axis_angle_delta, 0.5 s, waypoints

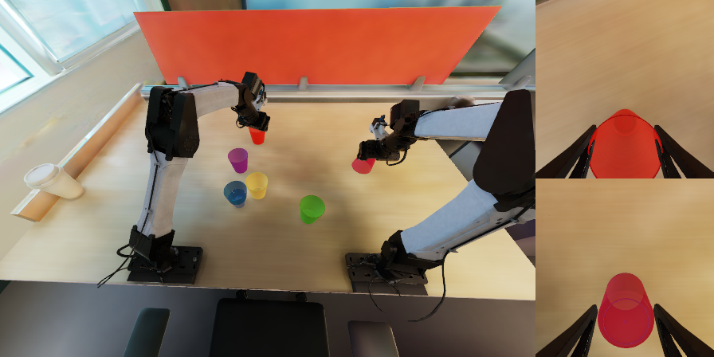R 375 -357 68, 42 0 -91, -1 -100 0, 74. L 536 77 76, 44 -19 -87, -40 -92 0, 74. Camera -86 -1 567, 58 4 -82, 4 -100 -2

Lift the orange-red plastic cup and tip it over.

right position: 0.0 0.5 5.4; rotation: 1.00 -0.04 -0.06 6.4; gripper: 8.2
left position: -0.6 -0.2 3.5; rotation: -0.93 0.36 0.10 8.0; gripper: 6.9
